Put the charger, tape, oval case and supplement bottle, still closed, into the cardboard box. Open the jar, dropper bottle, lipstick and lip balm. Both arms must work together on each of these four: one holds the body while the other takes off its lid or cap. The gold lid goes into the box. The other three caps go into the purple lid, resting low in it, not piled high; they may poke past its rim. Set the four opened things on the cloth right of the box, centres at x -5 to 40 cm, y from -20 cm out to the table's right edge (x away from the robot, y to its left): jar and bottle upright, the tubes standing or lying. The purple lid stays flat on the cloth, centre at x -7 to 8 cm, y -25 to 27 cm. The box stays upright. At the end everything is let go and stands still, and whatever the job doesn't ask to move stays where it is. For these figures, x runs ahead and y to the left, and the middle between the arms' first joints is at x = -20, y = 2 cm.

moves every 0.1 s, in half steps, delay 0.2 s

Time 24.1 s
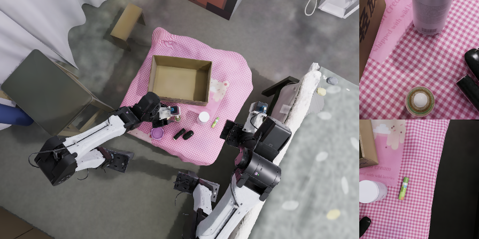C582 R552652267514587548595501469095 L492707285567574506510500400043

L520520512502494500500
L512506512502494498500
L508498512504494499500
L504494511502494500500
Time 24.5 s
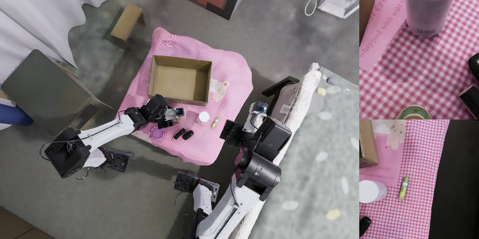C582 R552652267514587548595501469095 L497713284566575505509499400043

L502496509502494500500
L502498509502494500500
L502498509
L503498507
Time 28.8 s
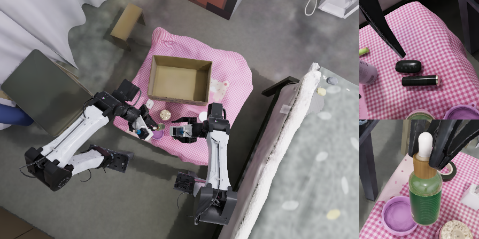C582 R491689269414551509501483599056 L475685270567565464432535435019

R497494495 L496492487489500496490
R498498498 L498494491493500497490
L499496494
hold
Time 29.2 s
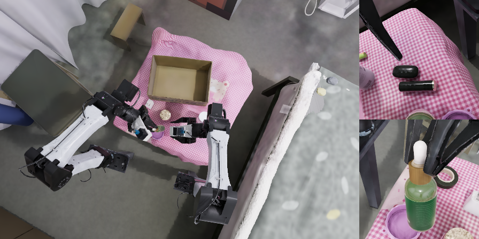C582 R490687269412548508502486599056 L474684268568562461432533434019

hold
hold
hold
R490506508500504498500
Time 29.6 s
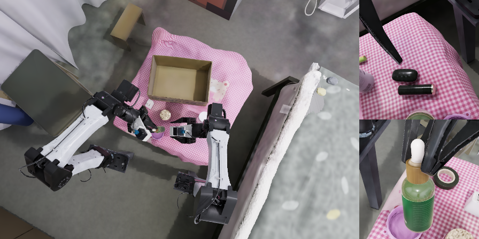C582 R490687268412547508502486599056 L474684268569561460432533434019

R483512517500506498500
R460522519500508500500
R446532516498508500500
R443530512500506500500
R446526514504506501500
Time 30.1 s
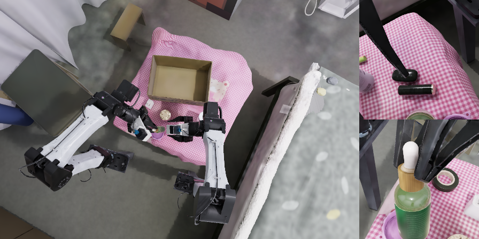C582 R486689270412548507501487599056 L474684268569561460432533434019

R465518512506506499500
R476514508506504499500
R490506508509504498500
R499504508507504497500
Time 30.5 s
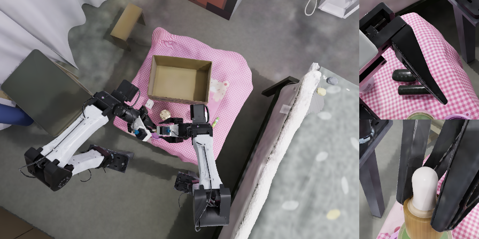C582 R477694269412547505500489599056 L474684268569561460432533434019

R503504505505504497500
R504504503505504497500
R504504501503504496500
R504504501503504496500
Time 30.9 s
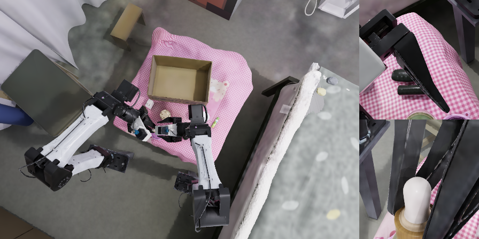C582 R476694270412546506500487599056 L474684267568561460432533434019

R504504501
R504502503
R502502502
R502502500
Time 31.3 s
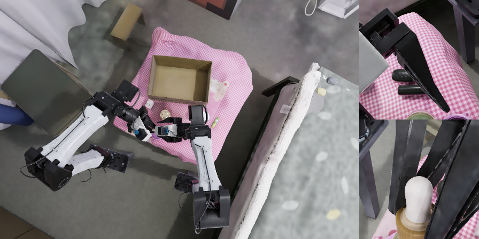C582 R476694270412547507501486599056 L474684268569561460432533434019

hold
hold
hold
R500500500500500500460
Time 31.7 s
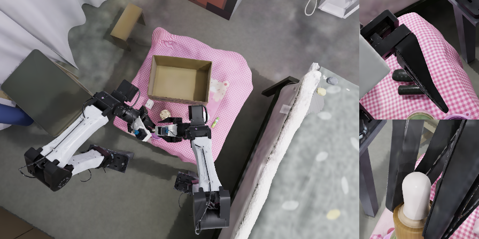C582 R476694270412548508501486599056 L474684268569561460433533434019

R500500500500500500460
R500500500500500500463
R500498500502500500470
R500500500502500500470
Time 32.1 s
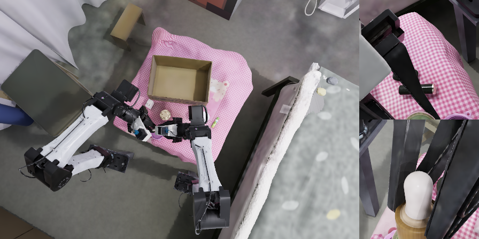C582 R476695270413548508502486599030 L474684268569561461433533434019

R500500500502500500470
R499496514506508503490 L503500505492486500490
R501492527509518504490 L508498510486474501490
R502486533513534505490 L510494514478454498490
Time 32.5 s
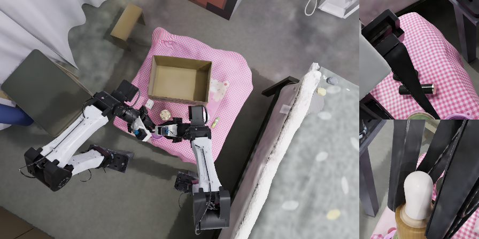C582 R476695270413548508502486599030 L474684268569561461433533434019

R505478540519546508490 L511490518472438495490
R507474540523556508490 L508490520469428492490
R510472545524564511490 L507490526467422492490
R516474546524570513490 L507492530469418492490
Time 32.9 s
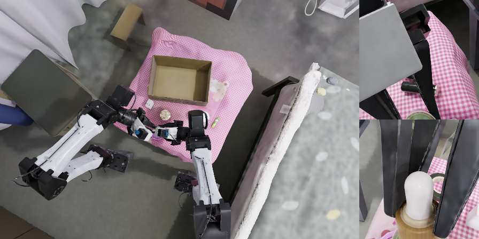C582 R476695270414546523516482597030 L474684267576558471448529420019

R522476547526576513490 L506496534471416493490
R523478541524572513490 L506494534475420491490
R524478535524570513490 L506492534478424490490
R519480530519554510490 L509490528485442491490
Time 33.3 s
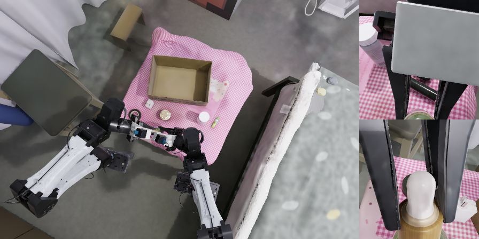C582 R475695269422539548541474588030 L473685266585551492480518404019

R512480523517540509490 L508492524491458494490
R506472523515524507490 L506490521496474497490
R503474519513512507490 L504486513500488498490
R503474519513508507490 L502480511502494498490
